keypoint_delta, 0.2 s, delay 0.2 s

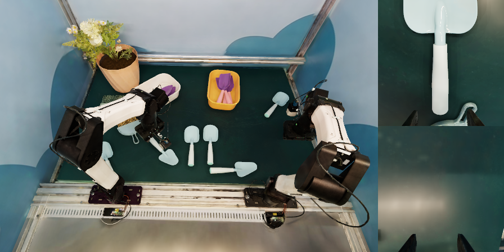R 429 702 400, 6 99 14, 100 -6 -3, 43. L -148 751 426, -4 100 1, -72 -2 -70, 49. Camera 820, 1 84 54, 100 -2 0

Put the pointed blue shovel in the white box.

R500500500496500500505500500 L500502494502500492509500497
